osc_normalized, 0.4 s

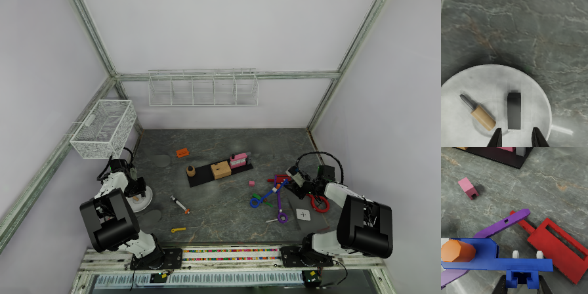R 300 -294 69, 50 51 -70, 71 -70 -1, 26. L 279 435 64, 27 4 -96, 33 -94 6, 28. Camera -114 58 871, 64 -2 -77, -2 -100 1

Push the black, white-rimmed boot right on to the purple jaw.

[0.000, 0.000, 0.000, 0.000, 0.000, 0.000, 0.70, 0.068, 0.021, -0.104, -0.069, -0.054, 0.010, 0.42]
